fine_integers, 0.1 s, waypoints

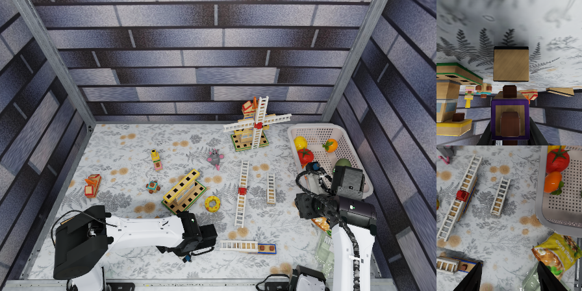R 216 -326 205, 56 10 -82, 17 -99 0, 58. L 187 131 77, 53 51 -68, -70 71 -2, 31. Camera -120 -59 874, 64 0 -77, 0 -100 0
21637,-32572,20526,-29389,-2497,-9121,5770,18714,13121,7655,-8936,21647,3723,3076

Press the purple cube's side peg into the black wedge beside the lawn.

21656,-32574,20548,-29384,-2513,-9229,5786,18740,13132,7317,-8930,21636,3796,0
